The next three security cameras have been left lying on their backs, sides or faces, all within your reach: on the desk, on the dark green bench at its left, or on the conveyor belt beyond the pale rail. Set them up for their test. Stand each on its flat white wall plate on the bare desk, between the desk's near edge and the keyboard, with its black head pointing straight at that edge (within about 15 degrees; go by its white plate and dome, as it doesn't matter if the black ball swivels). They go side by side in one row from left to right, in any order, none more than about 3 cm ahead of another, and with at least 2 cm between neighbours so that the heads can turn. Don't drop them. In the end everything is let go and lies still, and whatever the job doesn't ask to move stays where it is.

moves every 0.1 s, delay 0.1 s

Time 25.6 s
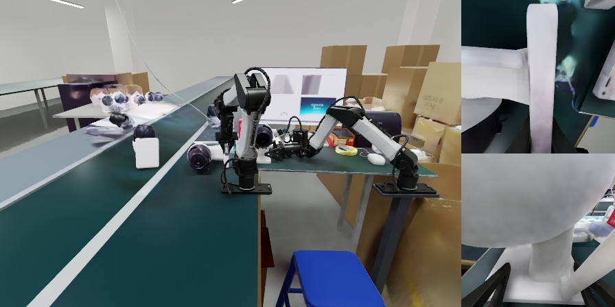C521 R542609545400509500500503600093 L494602521498599515599500511019

R541470504494506494500 L510411525518514510490
R545469505491506493500 L514405532525518513490
R555464512489507492500 L525409525526523514490
R563462517487509492500 L530414518526525514490
R572459520487511493500 L535419514527527514490
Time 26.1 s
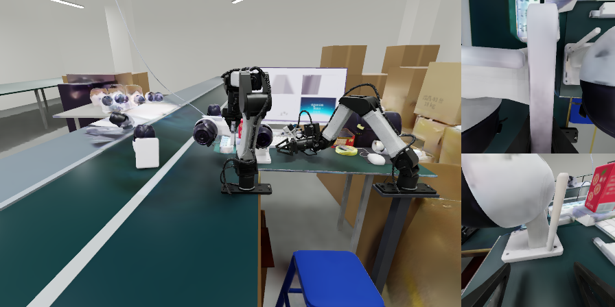C521 R560605548403521508512516598093 L503574526497594533600506492019

R577458518488513493500 L538419514528528513490
R579461513490514494500 L544421515529531512490
R580464509492515494500 L548423516530532510490
R581469504494516494500 L555433517529534508490
R581472501496517493500 L561440517527534505490
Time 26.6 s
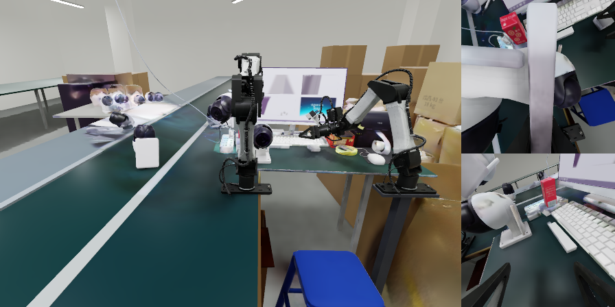C521 R593592559410532529538527589093 L524553526509585551588517455019

R580473497499517493500 L567451517524534504490
R579474495501517492500 L572457519522533502490
R569476493503516493500 L577469520519532500490
R560478492503514494500 L581475520517530498490
R542482491504510495500 L584481516514527496490
